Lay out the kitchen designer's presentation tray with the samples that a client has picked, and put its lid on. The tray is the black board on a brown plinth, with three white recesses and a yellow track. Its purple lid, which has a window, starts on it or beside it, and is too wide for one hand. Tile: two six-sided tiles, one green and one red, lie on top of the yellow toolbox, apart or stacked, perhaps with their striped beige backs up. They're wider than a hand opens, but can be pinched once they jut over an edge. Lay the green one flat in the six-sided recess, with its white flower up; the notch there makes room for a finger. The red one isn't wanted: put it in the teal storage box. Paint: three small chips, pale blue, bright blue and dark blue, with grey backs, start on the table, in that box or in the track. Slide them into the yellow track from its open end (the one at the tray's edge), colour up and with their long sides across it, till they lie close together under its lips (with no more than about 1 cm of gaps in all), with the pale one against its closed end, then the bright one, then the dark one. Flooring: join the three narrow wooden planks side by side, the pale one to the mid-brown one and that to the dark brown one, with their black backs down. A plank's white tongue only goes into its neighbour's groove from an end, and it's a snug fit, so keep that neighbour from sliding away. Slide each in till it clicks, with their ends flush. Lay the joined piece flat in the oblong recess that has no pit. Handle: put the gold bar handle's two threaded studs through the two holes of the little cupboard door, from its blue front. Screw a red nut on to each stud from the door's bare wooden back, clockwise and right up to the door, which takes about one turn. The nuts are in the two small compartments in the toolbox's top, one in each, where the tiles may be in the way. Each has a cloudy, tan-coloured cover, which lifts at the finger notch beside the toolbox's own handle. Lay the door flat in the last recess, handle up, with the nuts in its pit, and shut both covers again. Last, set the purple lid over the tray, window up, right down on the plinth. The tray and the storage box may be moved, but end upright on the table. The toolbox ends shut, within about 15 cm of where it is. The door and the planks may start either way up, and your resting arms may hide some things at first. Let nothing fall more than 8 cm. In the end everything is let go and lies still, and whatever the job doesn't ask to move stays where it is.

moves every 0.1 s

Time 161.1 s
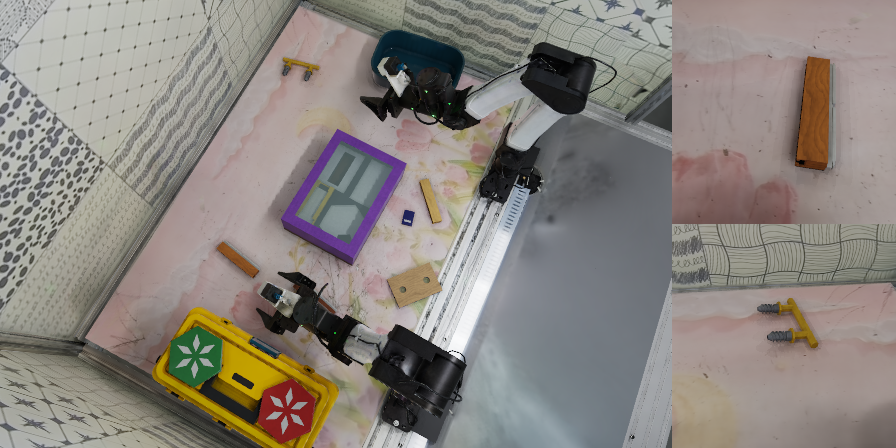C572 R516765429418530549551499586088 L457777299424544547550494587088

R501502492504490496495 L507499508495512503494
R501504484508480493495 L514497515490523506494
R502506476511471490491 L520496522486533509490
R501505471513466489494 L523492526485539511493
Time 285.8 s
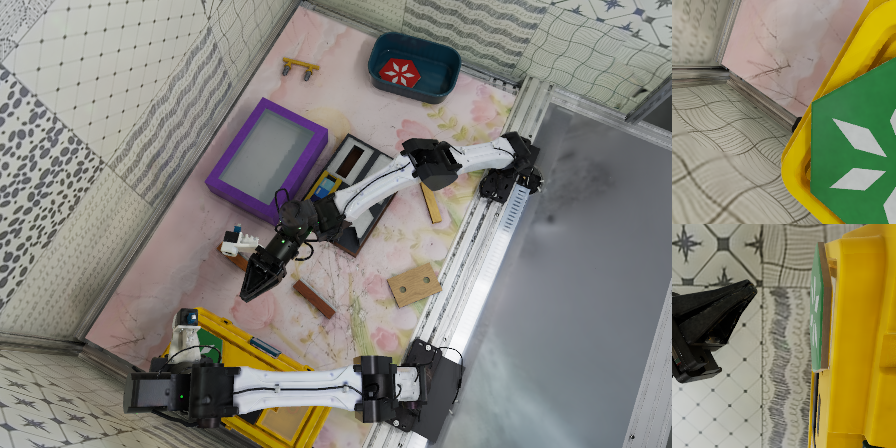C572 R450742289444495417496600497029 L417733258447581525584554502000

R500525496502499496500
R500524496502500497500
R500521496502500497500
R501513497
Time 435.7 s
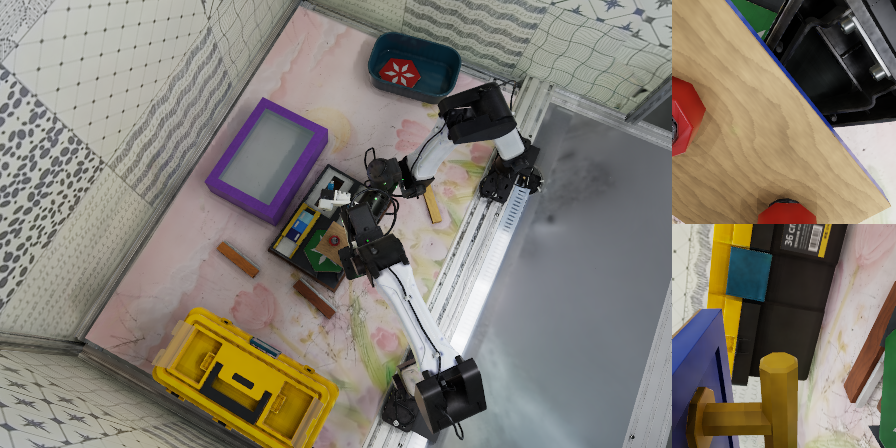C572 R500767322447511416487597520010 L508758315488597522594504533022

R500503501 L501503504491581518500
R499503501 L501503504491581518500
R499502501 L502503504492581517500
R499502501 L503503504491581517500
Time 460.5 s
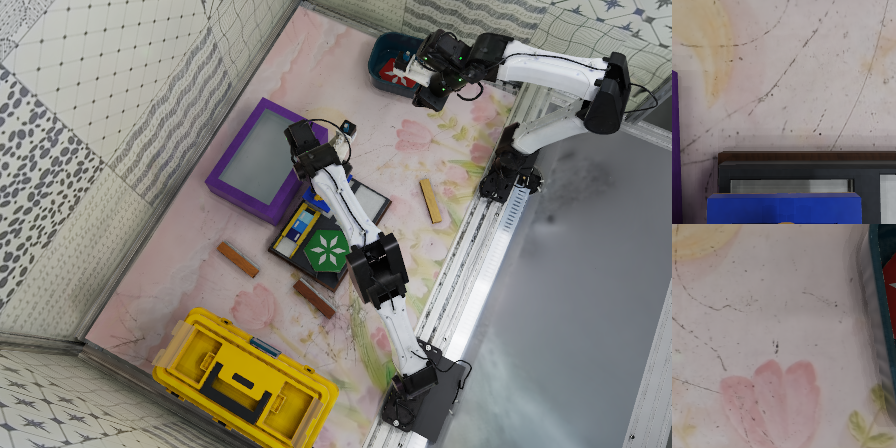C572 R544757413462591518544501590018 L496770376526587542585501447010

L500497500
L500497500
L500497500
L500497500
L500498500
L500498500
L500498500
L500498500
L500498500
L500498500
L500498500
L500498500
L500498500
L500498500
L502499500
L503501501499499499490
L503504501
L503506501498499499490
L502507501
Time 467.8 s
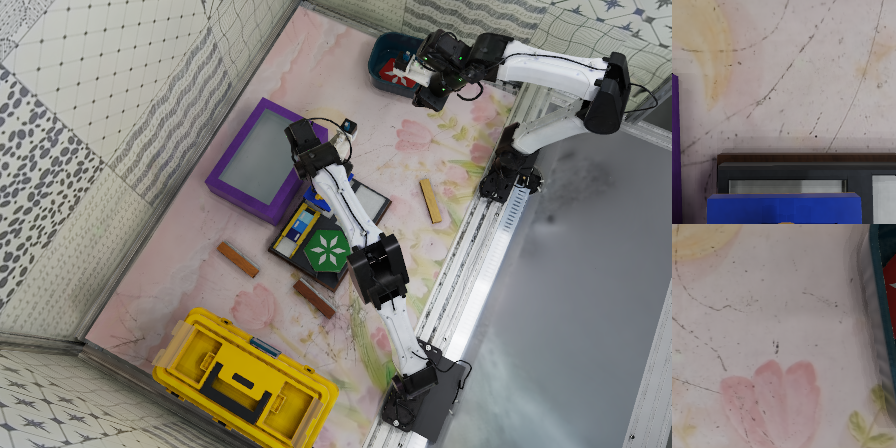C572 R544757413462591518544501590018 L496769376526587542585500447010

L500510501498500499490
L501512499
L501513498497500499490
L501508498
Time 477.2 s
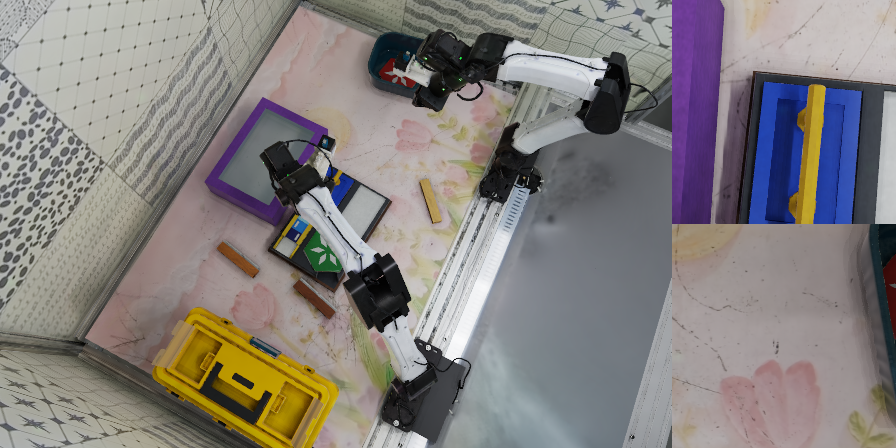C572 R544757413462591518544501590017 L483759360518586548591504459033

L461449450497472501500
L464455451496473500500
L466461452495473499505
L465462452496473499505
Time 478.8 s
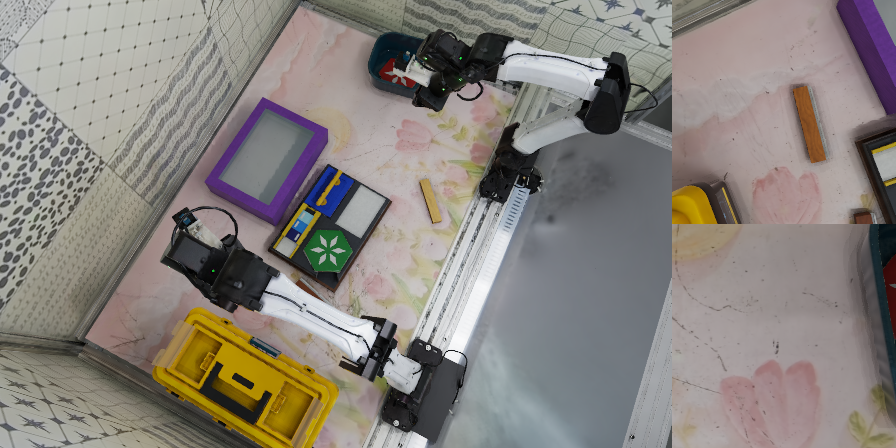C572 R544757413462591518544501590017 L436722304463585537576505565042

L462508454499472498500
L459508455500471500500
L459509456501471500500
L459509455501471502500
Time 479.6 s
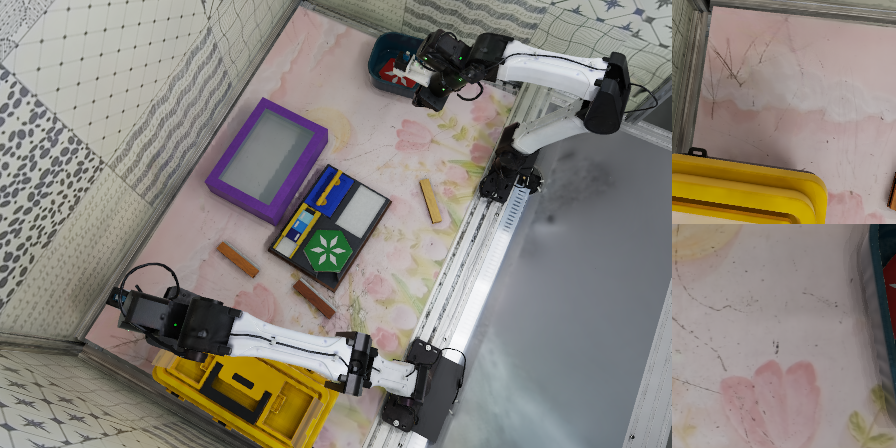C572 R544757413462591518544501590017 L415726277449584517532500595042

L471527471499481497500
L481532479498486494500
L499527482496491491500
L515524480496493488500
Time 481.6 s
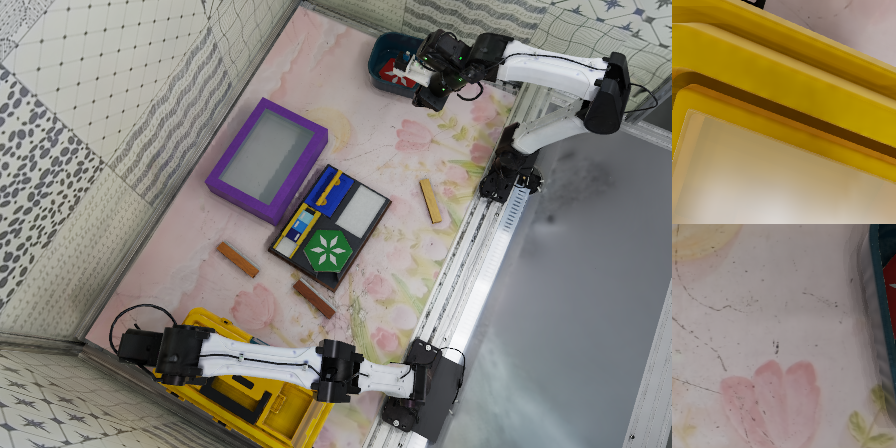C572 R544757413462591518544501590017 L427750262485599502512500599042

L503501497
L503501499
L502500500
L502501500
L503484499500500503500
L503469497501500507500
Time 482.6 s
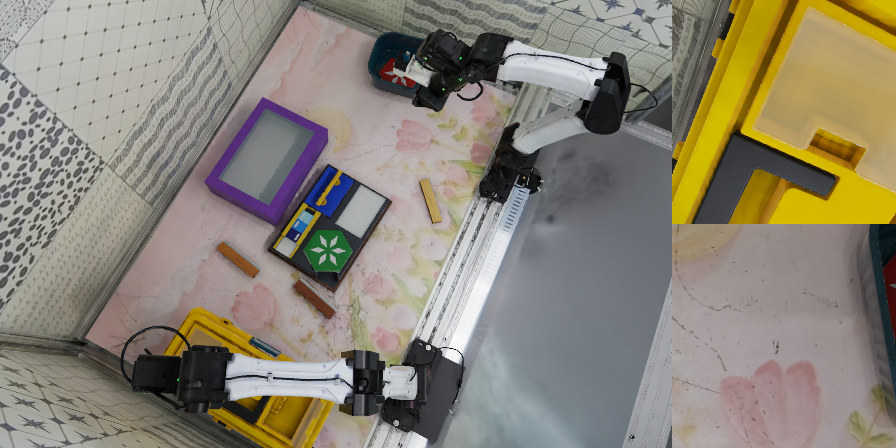C572 R544757413462591518544501590017 L436739252480598499506502600042

L541469464502497506500
L543477468502499505500
L548482472503499504500
L551483474503499505500
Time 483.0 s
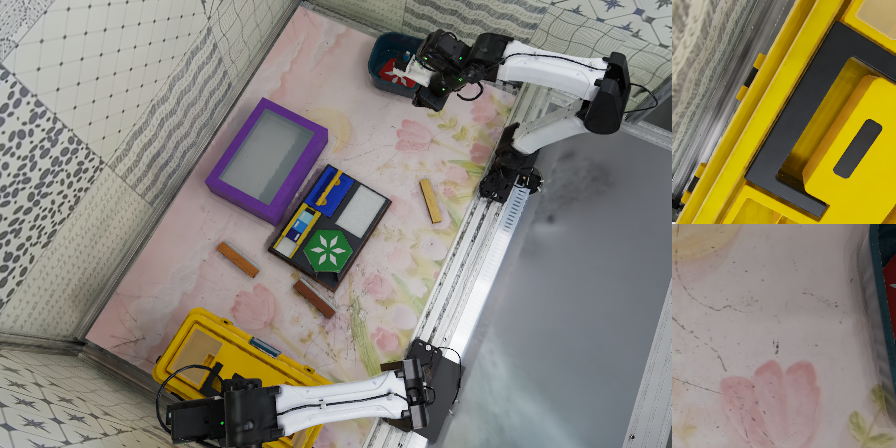C572 R544757413462591518544501590017 L455730236476597497497503600042

L554485479503499506500
L555488484502499507500
L556494490502499507500
L556499493501499507500
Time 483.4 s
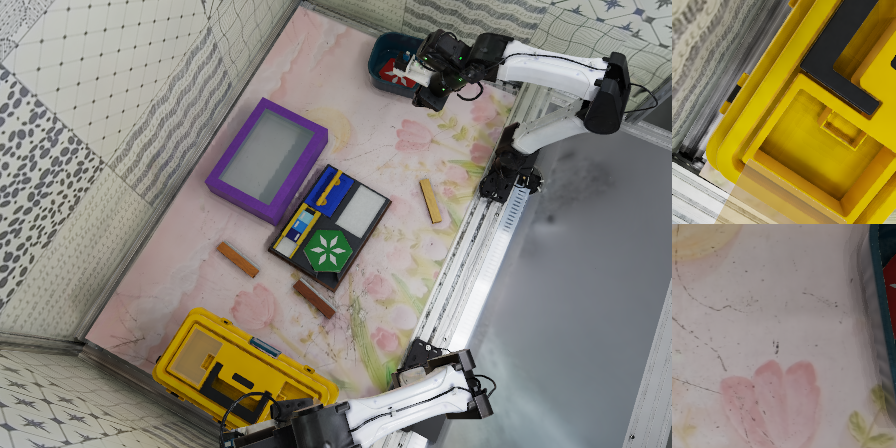C572 R544757413462591518544501590017 L477727229473596494489503599042

L550506497501499505500
L542511500501500503500
L521520503503502495500
L503528505504503488500
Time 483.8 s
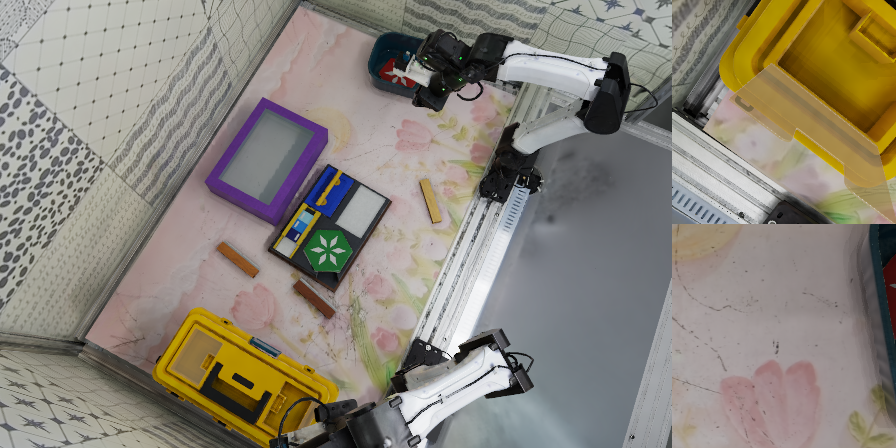C572 R544757413462591518544501590017 L492731228474596493484503599042

L482524510504503488500
L470520514504503489500
L463513517503501492500
L460508518501498496500
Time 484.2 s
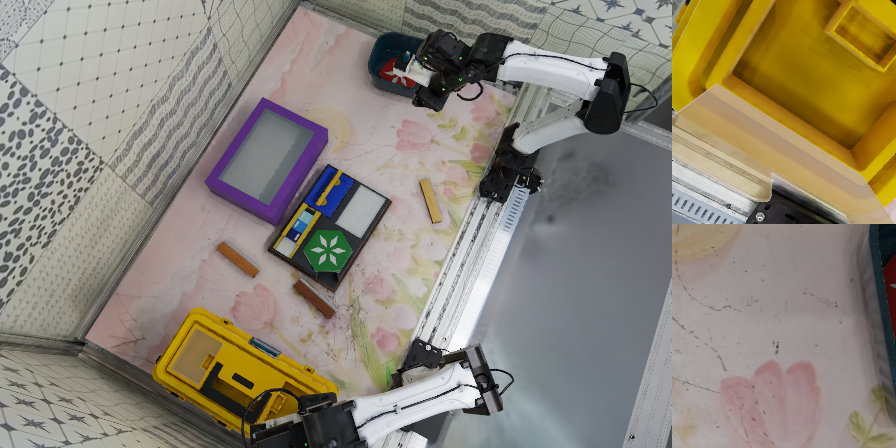C572 R544757413462591518544501590017 L485740233490600498490501599042

L459509516501497496500
L462514514501497495500
L469518511502497495500
L474518509502497496500
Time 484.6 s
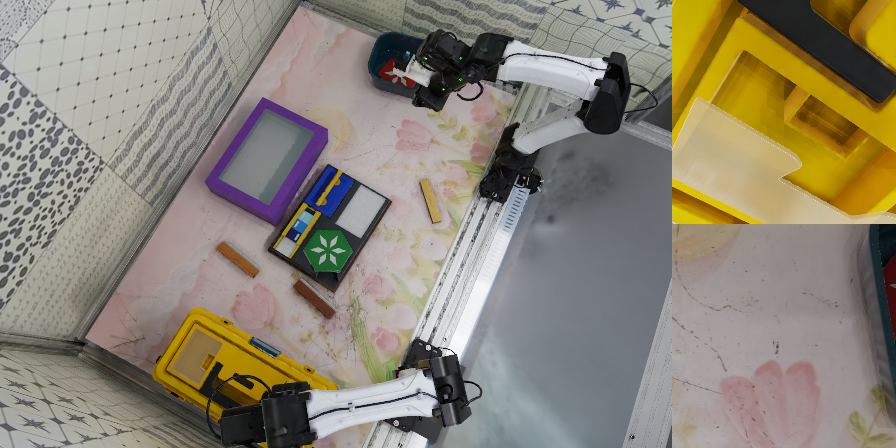C572 R544757413462591518544501590017 L477745236499600498489502599042

L480515507
L483514506
L487510505
L490507504
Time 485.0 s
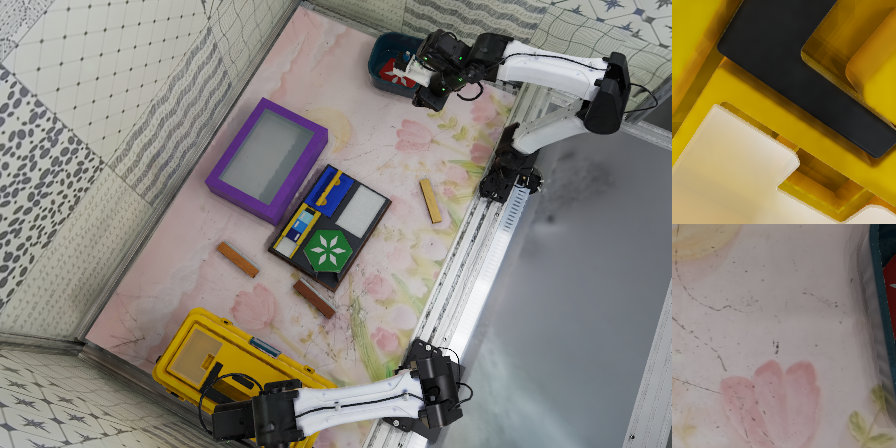C572 R544757413462591518544501590017 L473749237500600498487502599042

L492504504
L493504504
L494504504
L494504504
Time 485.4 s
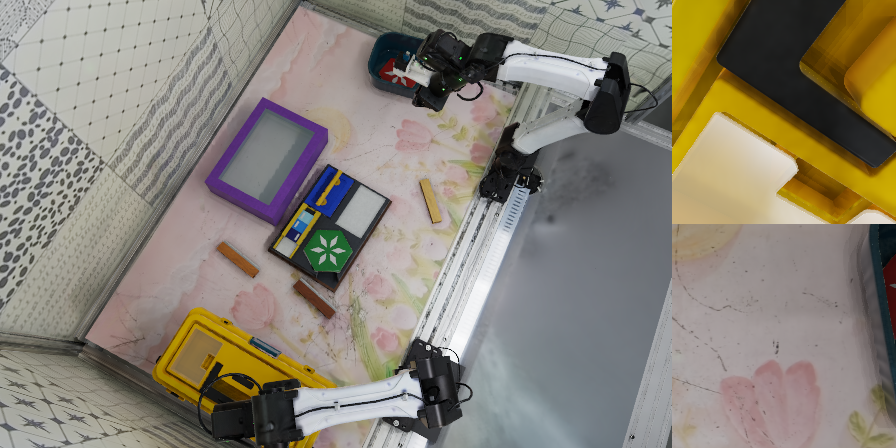C572 R544757413462591518544501590017 L473749237499600498487502599042

L495503503
L496502503
L498500502
L498500501
R501504492500487500500 L498484503
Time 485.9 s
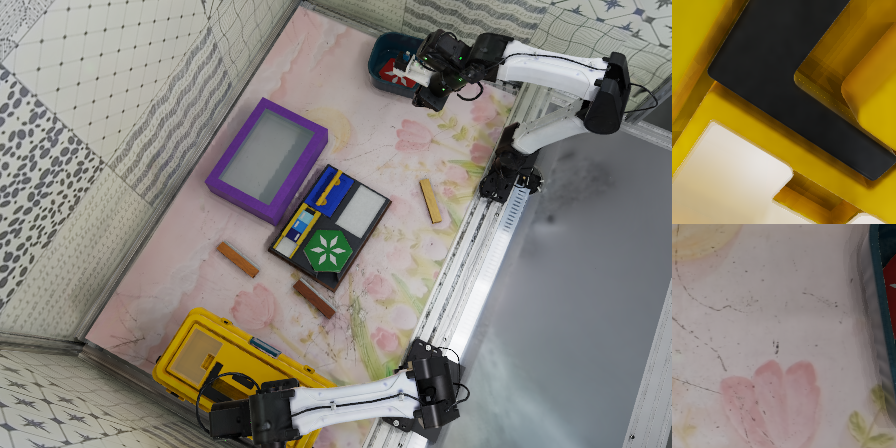C572 R544757413462591517543501590017 L472750238500600498487502599042

R502509484500474500500 L498469505500501500500
R503514477500463500506 L491463523500507504500
R505516473500457501506 L489465541501512507500
R505516471500455501507 L489477555502515508500
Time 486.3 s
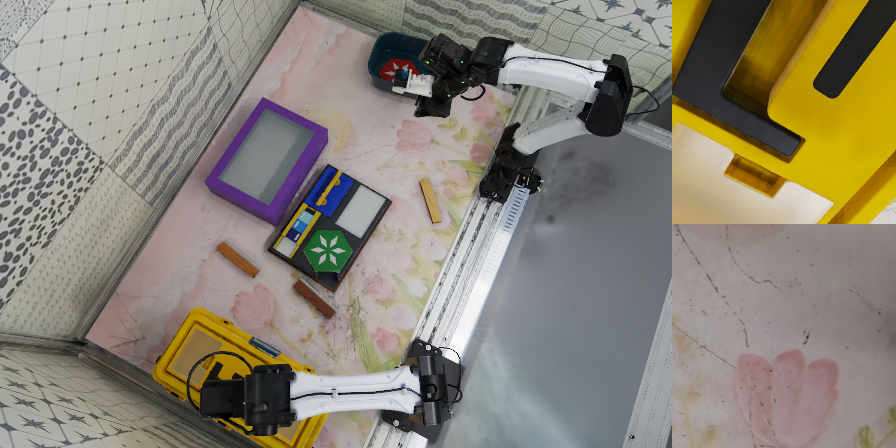C572 R545761408460592507518501598022 L467741244494600498494502600042

R505515470500453502500 L485483558502516509500
R505515469499452502505 L481492557502515511500
R507516468499452502500 L476498558502515513500
R508518467498452500506 L473508557503515514505
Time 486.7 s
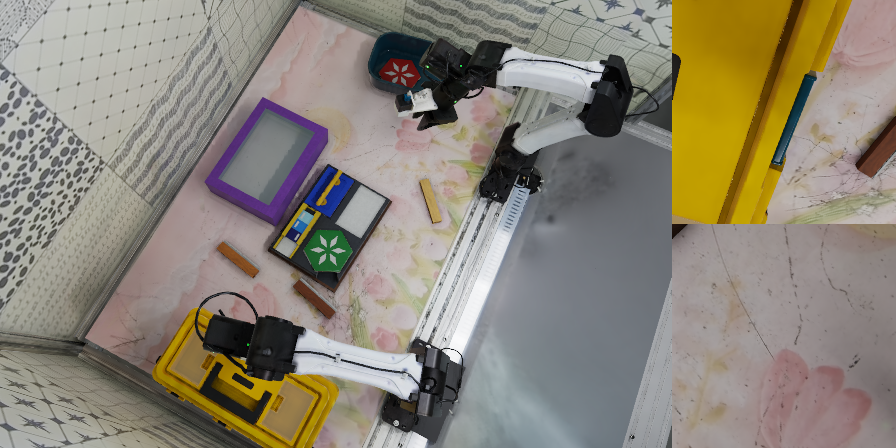C572 R546765401460591488468498595029 L463739267485599503518500598043

R511521465497452498500 L471516557504514514505
R513521465497452498506 L470525555504514514500
R514520463496452498500 L468528555505514515500
R516519463496452498505 L467530553505514516500
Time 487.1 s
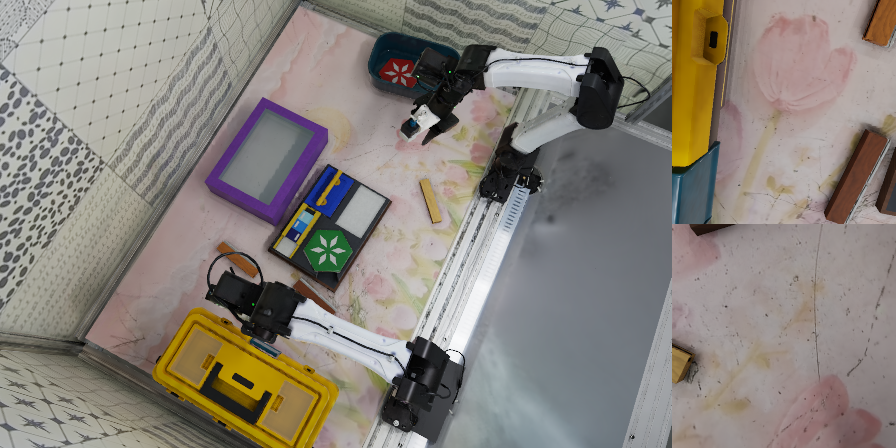C572 R547770394470592473429498571035 L458749284477597509534499594046

R516519464496453498500 L466531553506514516500
R517517465496453498505 L466534551506514516500
R517516466496453498500 L466537550507514516500
R518515467496454497506 L468539549507514516500
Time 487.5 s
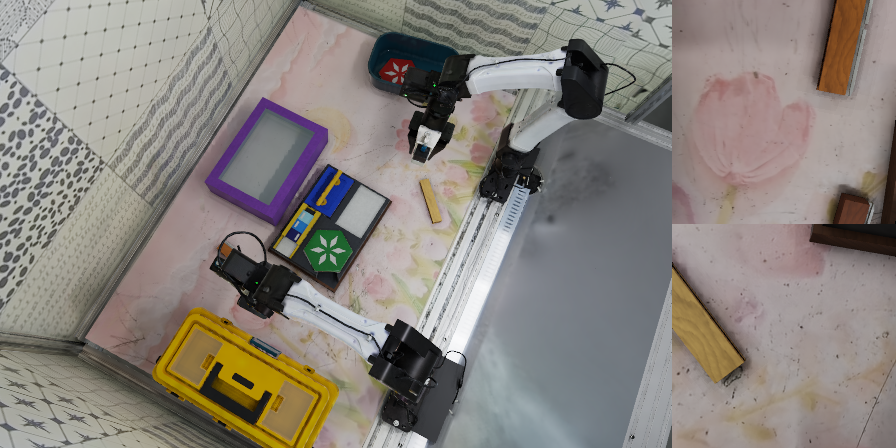C572 R549776386487592463405499531041 L452764299471594516547500588046

R517513468496455497500 L469540549508514515500
R515511470496455498506 L469540550509514515500
R515511472496455498500 L469540550509514515500
R515507481497469497500 L475522537508510513500
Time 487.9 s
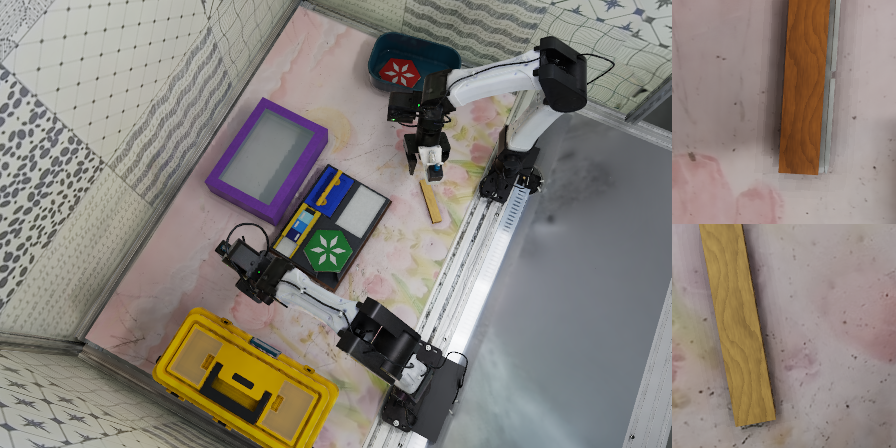C572 R550781377504592460401499486047 L447781311466591523557501582046

R515503490498482496500 L481504525507507511500
R513498497498492496500 L485489515507504509500
R513498499499496495500 L488487510505503507500
R512498499499498494500 L492490507504502505500
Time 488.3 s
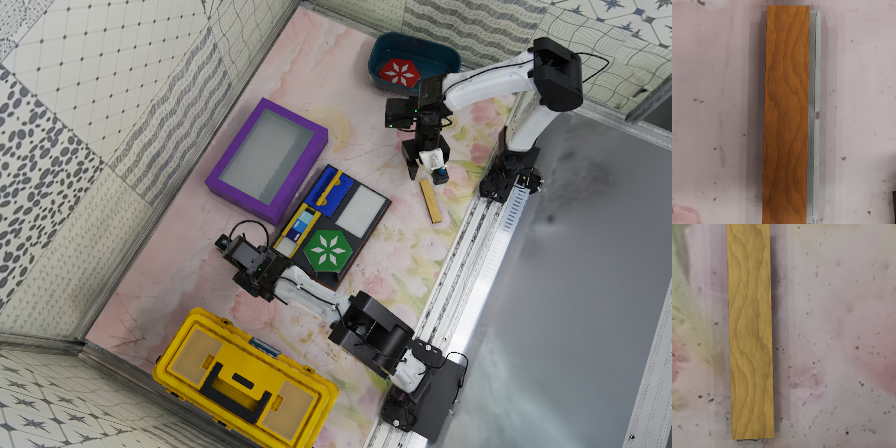C572 R550782376507592461403497476047 L444783314462589527560501580046

R513498499499499494500 L494492505503502504500
R511498499499500494500 L495492504503502503500
R509499499499500496500 L497494502
R506500499499500497500 L498495501
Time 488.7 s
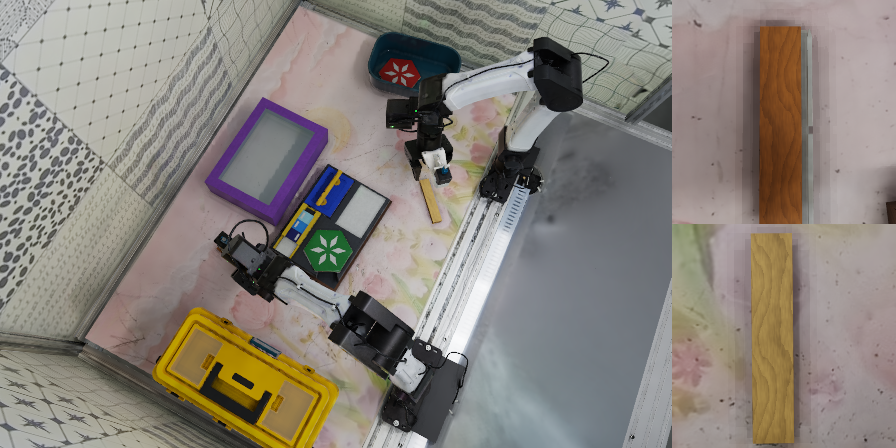C572 R553781376511591460403501474047 L443781316461587530562501579046

R503500499 L499496501
L500496500
L500497500
L499497500
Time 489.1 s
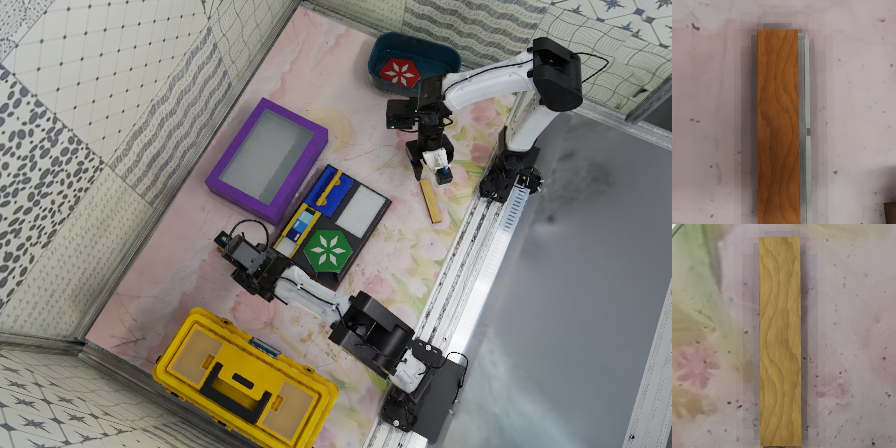C572 R554781376512591460403502474047 L443781316460587530562501579046

L500497500
hold
hold
hold
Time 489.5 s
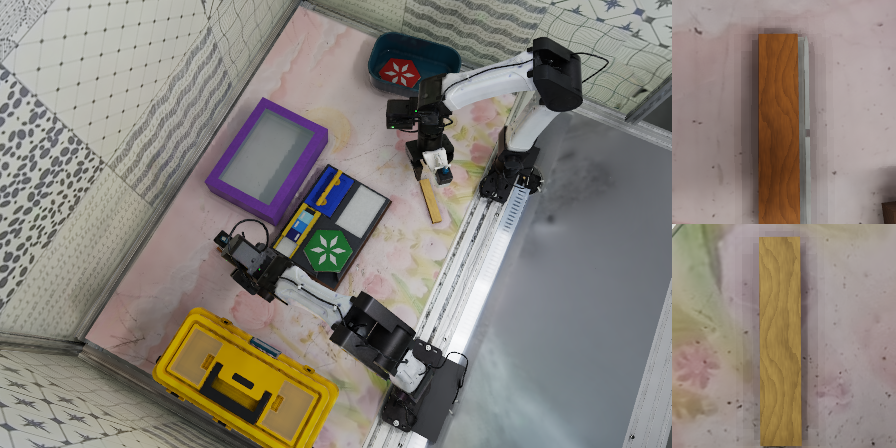C572 R554781376512591460403502474047 L443780316460586530562501579046

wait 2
L491511506500499501500
L482521512501499502500
L478529515
L477536515
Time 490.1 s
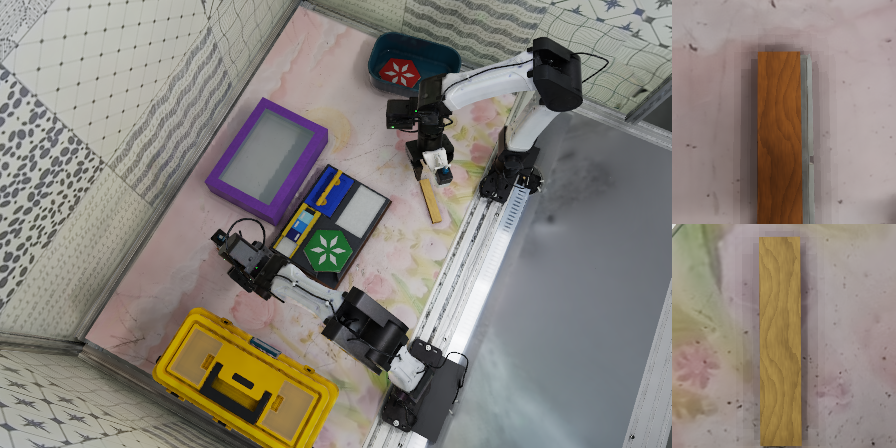C572 R554781376512591460403502474047 L439785318459586531562501579046

L485532509
L491525506499499499500
L494516504
L495513503
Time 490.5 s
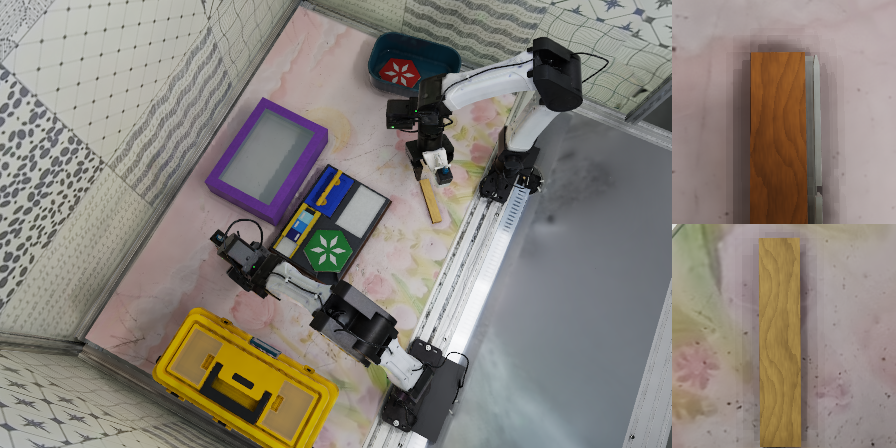C572 R554781375512591460403502474047 L438790320460586531562501578046

L495511502
L495510502
L496510502
L496510502
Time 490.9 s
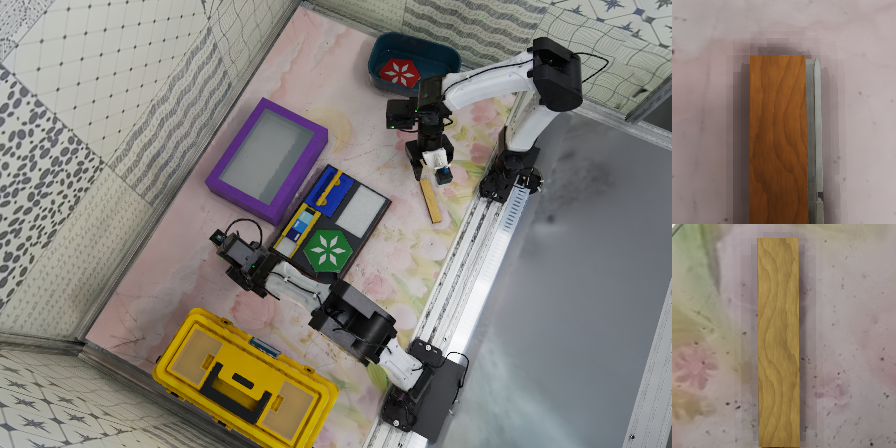C572 R554781375512591460403501474047 L437791320460586531562501579046

L497509501
L498505500
L498501500
hold
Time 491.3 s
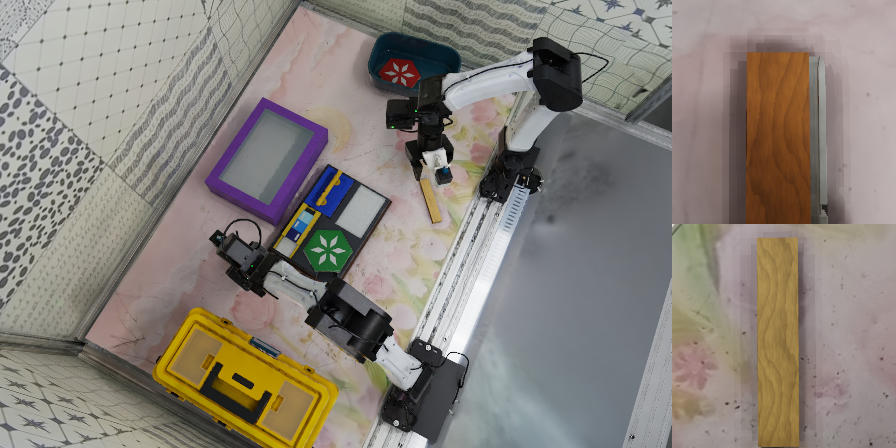C572 R553781375512591460403501474047 L437793320460587530562501579046

hold
hold
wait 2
R500513497500501504500
R501526495501501508500
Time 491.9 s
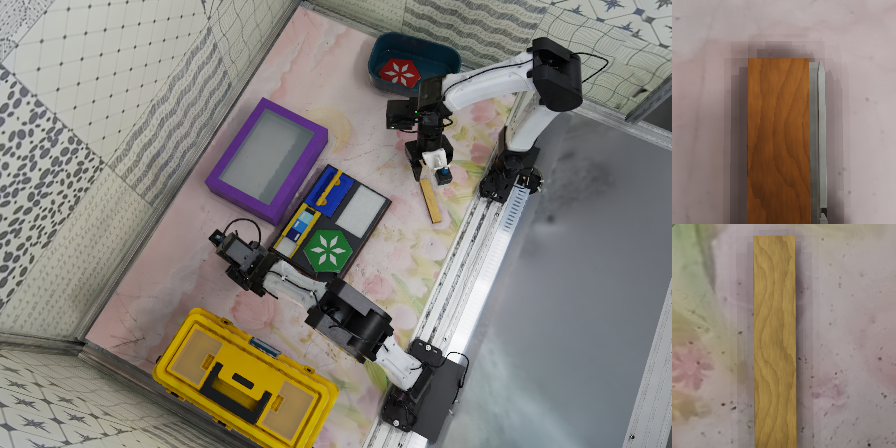C572 R554783375511591460403501475047 L437793321460586530562501579046

R502531495501501507500
R497527495501501506500
R489519498500501503500
R491518499500501498500
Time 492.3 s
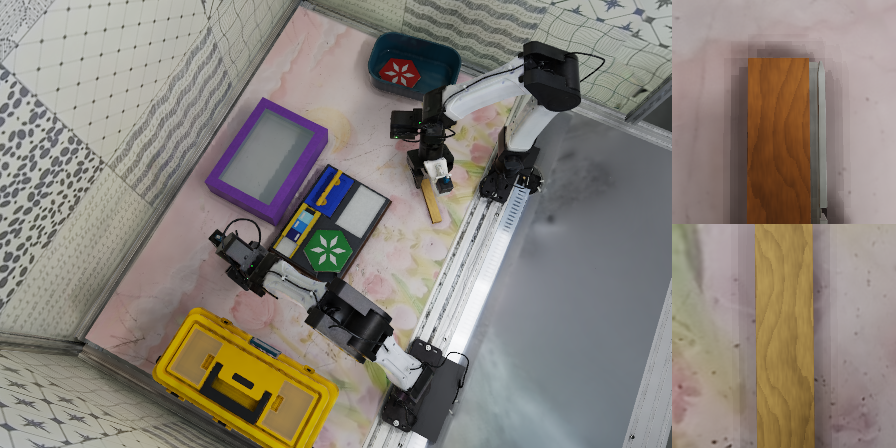C572 R555792374510591460403499475047 L437793321460586530562501579046

R496513499500501496500
R496505499
R494499500
R495498500
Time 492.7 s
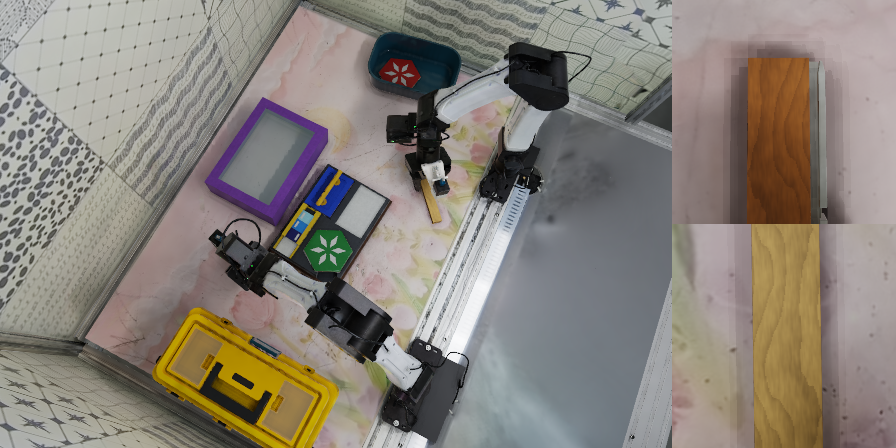C572 R555795374513590459403502475047 L437793321460586530562501579046

R496498500
R497498500
R498499500
hold
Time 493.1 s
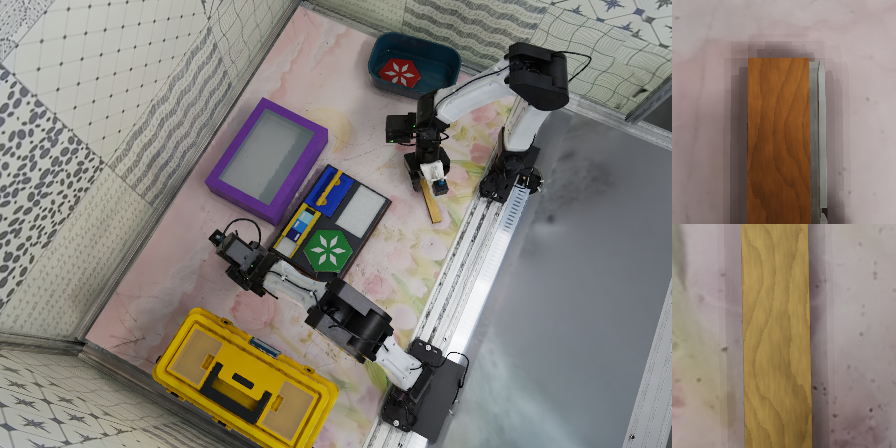C572 R554794374512591459403502475047 L437793321460586530562501579046

hold
hold
R499499500500500501460 L501501500500500500460
R499499500500500501460 L501501500500500500460
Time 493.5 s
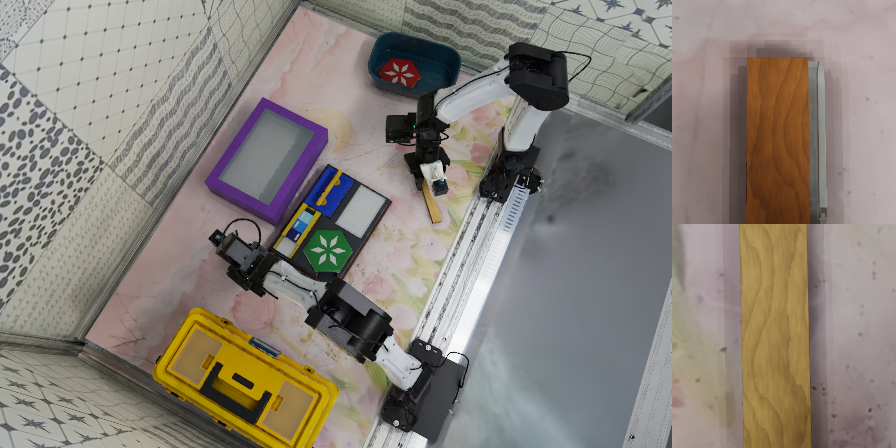C572 R554794374512591459403502476025 L437793321460586530562501579029

R499499500500500501472 L501501500500500500471
R500499500500500500478 L501501499500500500471
R500499500500500500478 L500501499500500500471
R500499500500500500478 L500501500
R501488500 L502489500
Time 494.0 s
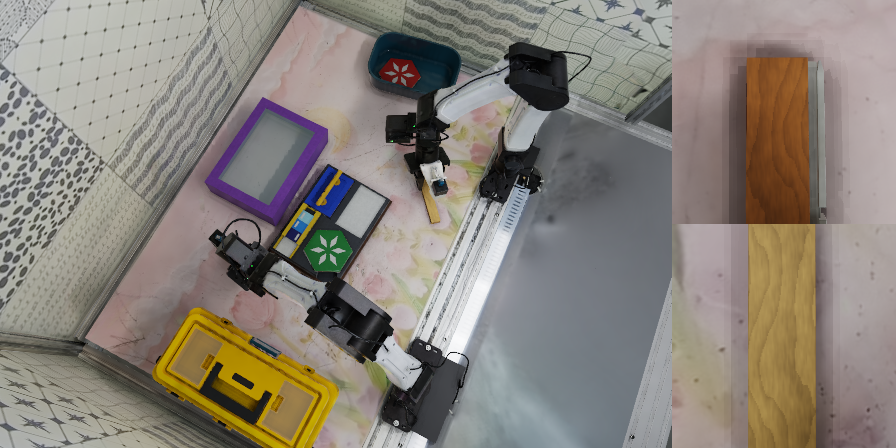C572 R554794374511591459403501476023 L437793321460587530562501579029

R502476500500501500490 L503476499
R505475499500508500490 L520467500500508500490
R511481497500514498490 L537459500500515501490
R518492495499521495490 L553454502501522503490
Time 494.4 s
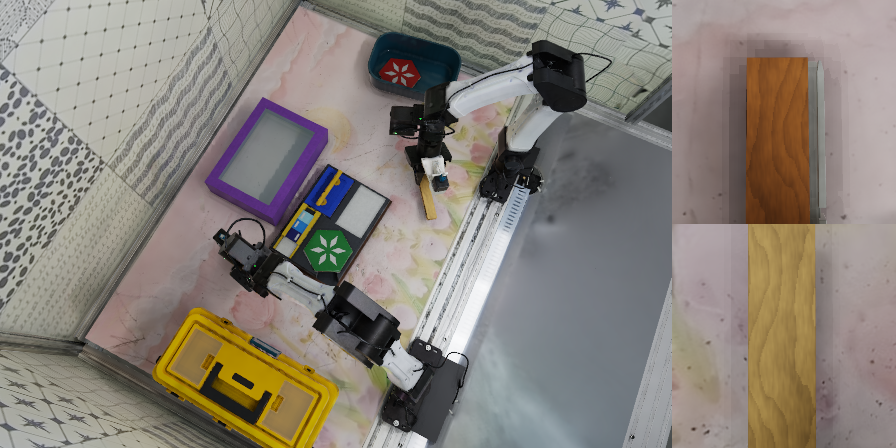C572 R552786374502592460402495483023 L442787319462587531566502575029

R523500494498525493490 L564457506502526503490
R522503492497527493490 L567466507502529502490
R516502492497528496490 L568473506501529502490
R512502492497529497490 L568479505501530502490
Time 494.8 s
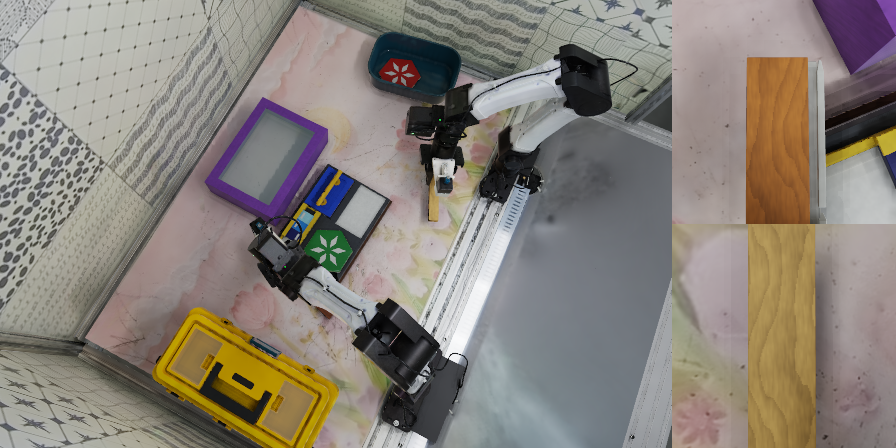C572 R559786372495592460400498508023 L462778321470586541583503555029

R511502493497530498490 L568481504502530502490
R511503493497530498490 L568484504503530502490
R510503494497530498490 L568486504503529502490
R506504497498522497490 L568490504503529502490
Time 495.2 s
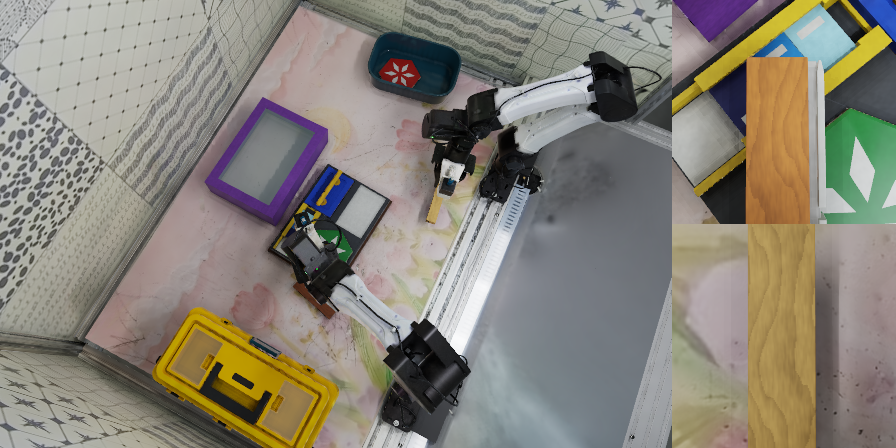C572 R563785369484590460406499533023 L482775323481585549595504530029

R502505501499515497490 L568493504503529502490
R499506503500509497490 L567497502504529502490
R500507503501505498490 L567499502504529502490
R500507503501503499490 L567503503505529502490
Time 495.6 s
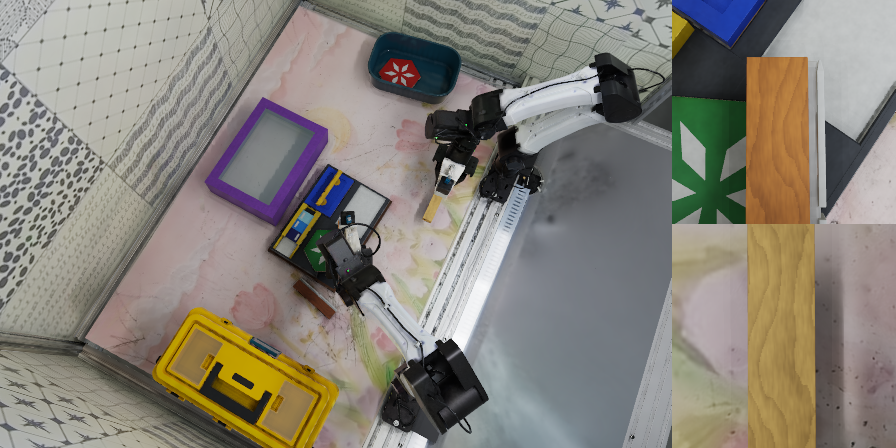C572 R564785369483590460409501542023 L503776324495584553600505501029

R500507502 L566504505506528502490
R500506502 L565508505507528502490
R500503501 L564510506508527502490
L557513507507525501490
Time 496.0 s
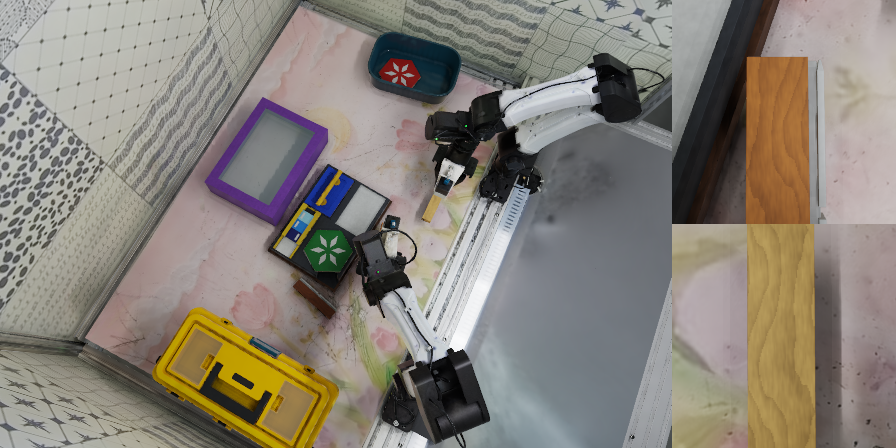C572 R564786369482591461410501543023 L524782325510584553596506472029

L551514507506522501490
L532518508501515499490
L518525506495509498490
L507522505494504497490
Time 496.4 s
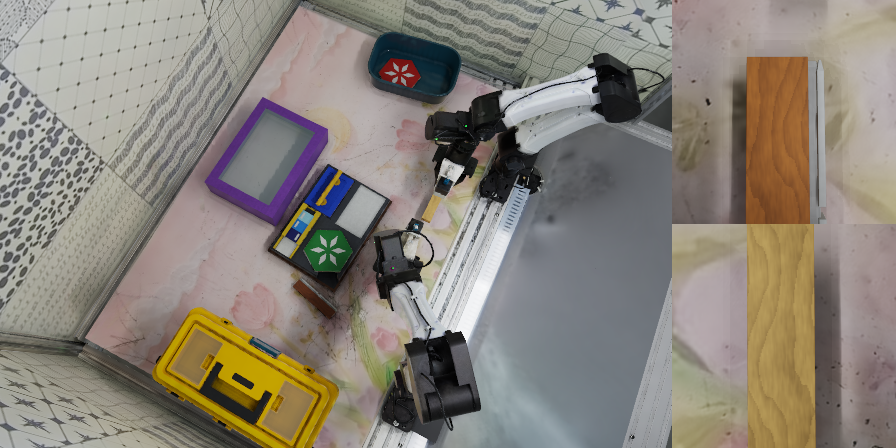C572 R564786369482591462410501543023 L535791325519586547591503458029

L504513506496503498490
L501500509
L501499505
L502499502
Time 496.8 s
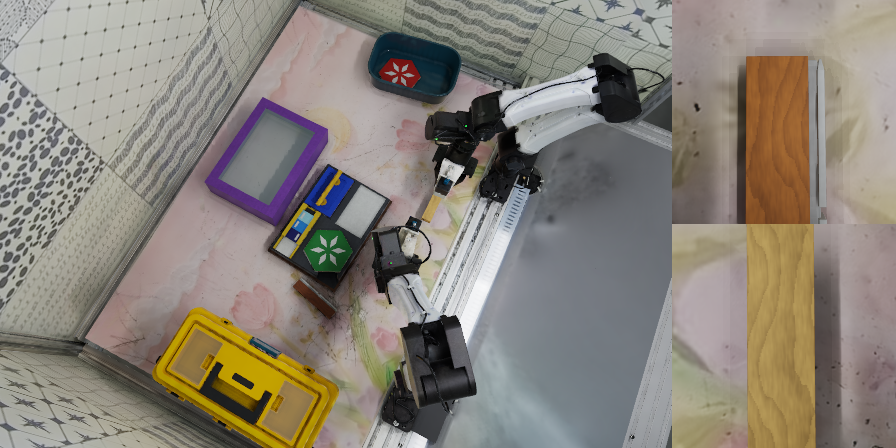C572 R564786369482591462410501543023 L535793326520587545591501458029

L502499501
L502499501
L502500501
L502499501
L502499501500501499514
L502499501500501499511
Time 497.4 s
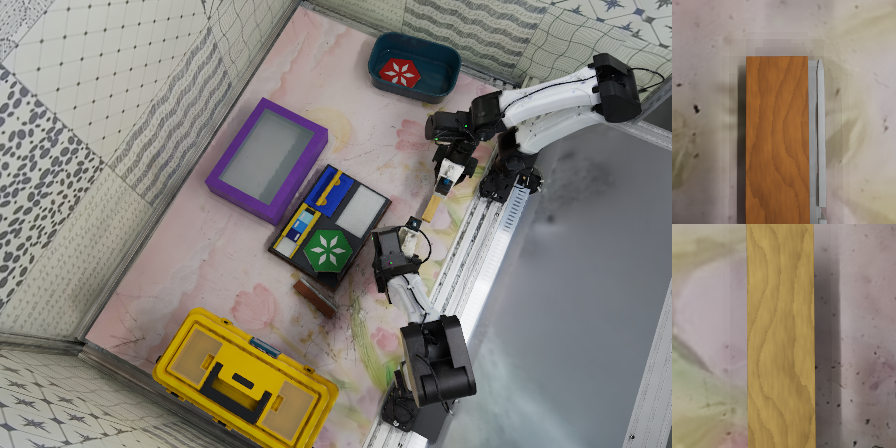C572 R564786369482591462410501543023 L535793326520587545591501458030

L502499501500501499510
L501498501
L501496502
L501496502
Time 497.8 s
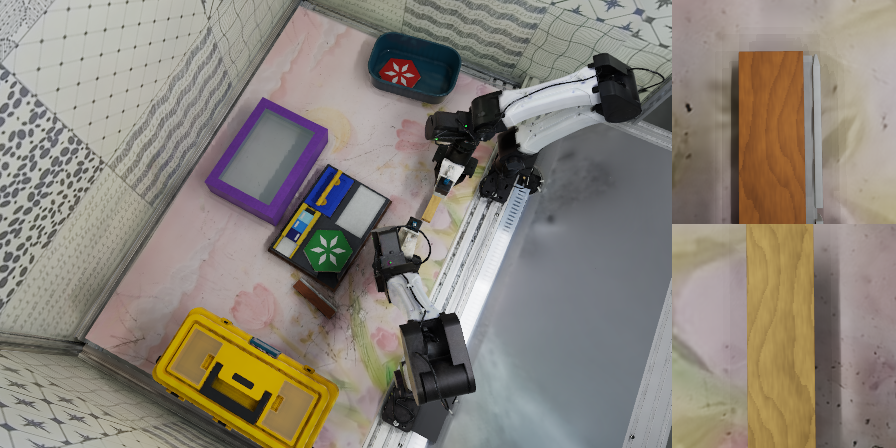C572 R564786369482591462410501543023 L535794326521587544590500457040

L501496502
L500497501
hold
hold
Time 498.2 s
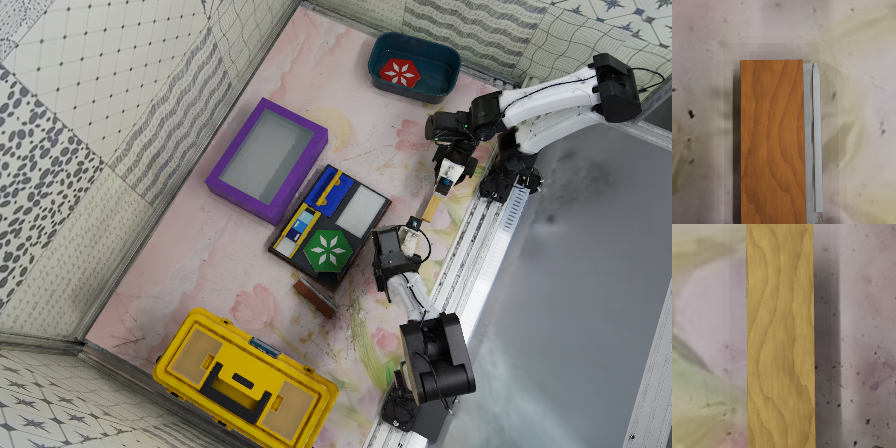C572 R564786369482591462410501543023 L535793327521587544590500457040

hold
R495502501500495499490 L500499500501500500486
R489504502501490499490 L500499500501500500486
R483505503501486500490 L500500500501500500479
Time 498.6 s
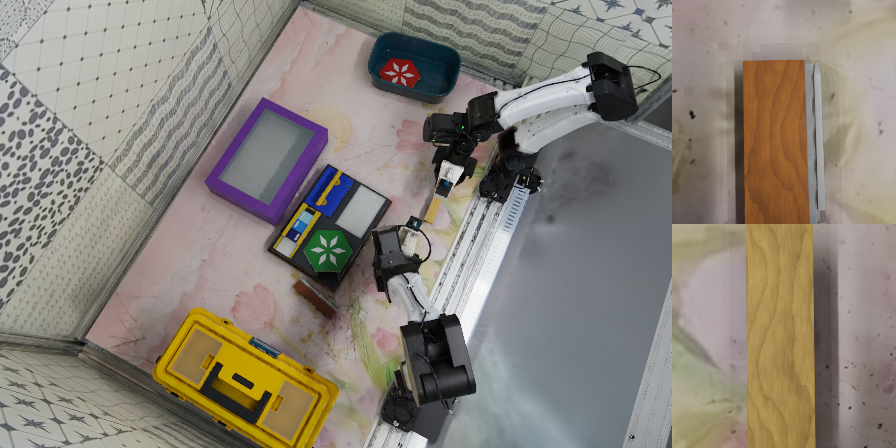C572 R564787369486591462408503540023 L535793327521587545590500457030

R475501504501483503490 L500500499500500500483
R471498504500482506490 L500501499500500500471
R470497503500481507490 L500501499500500500471
R474500501500484506490 L500501499500500500471
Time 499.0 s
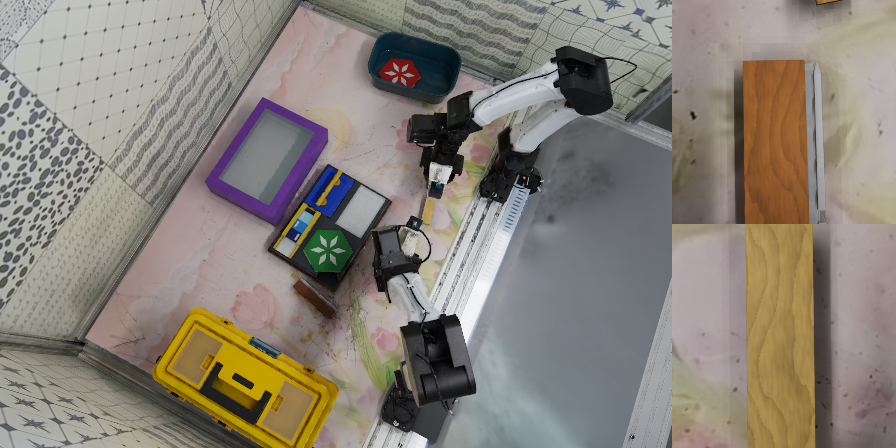C572 R559790371495592462403505525023 L535793327521587545590500457030

R479502500499487505490
R485504498499492505490
R488506495499496504490
R489503496499499504490
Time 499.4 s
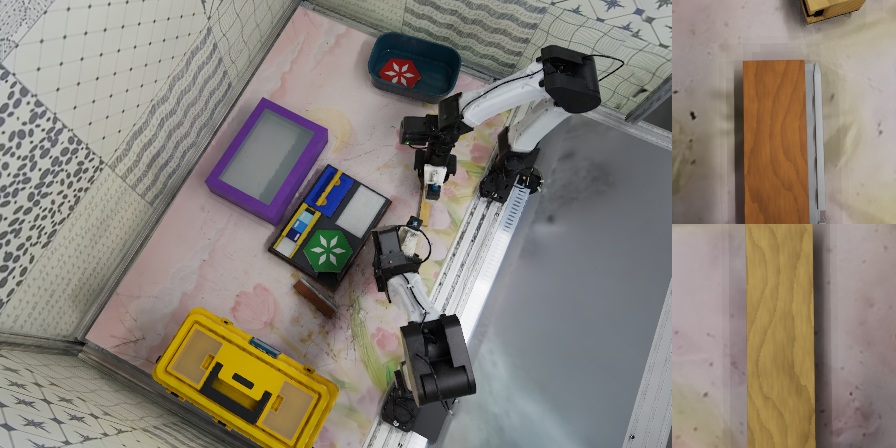C572 R555792371496592462401502515023 L535793327521587545590500456030

R492502497
R496501498
R498502498
R499502498
